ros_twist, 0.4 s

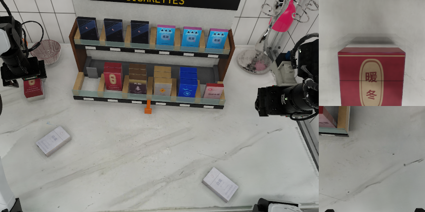R 264 -333 221, 50 -2 -87, -2 -100 1, 70. L 490 383 63, 22 6 -97, 28 -96 0, 83. Camera -120 3 742, 59 -7 -80, -5 -100 5

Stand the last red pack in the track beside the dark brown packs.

right_twist: {linear: {x: 0.000, y: 0.000, z: 0.000}, angular: {x: 0.00, y: 0.00, z: 0.00}}
right_gripper: {position: 0.070}
left_twist: {linear: {x: -0.001, y: -0.001, z: 0.001}, angular: {x: -0.01, y: 0.00, z: -0.01}}
left_gripper: {position: 0.084}
